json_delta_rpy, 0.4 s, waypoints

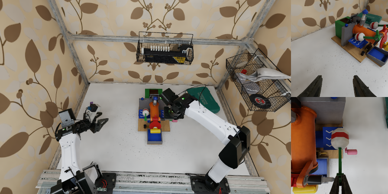R 312 -97 186, 37 -3 -93, 2 -100 4, 5. L 272 289 214, 70 -59 -41, -65 -76 -1, 54. Camera -128 51 879, 64 1 -77, 3 -100 1

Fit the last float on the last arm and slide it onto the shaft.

{"right": {"position": {"x": -0.6, "y": 10.3, "z": -0.1}, "rotation": {"roll": 0.1, "pitch": -0.4, "yaw": 0.1}, "grip": 0.00}, "left": {"position": {"x": -0.1, "y": -0.1, "z": 0.3}, "grip": 0.58}}
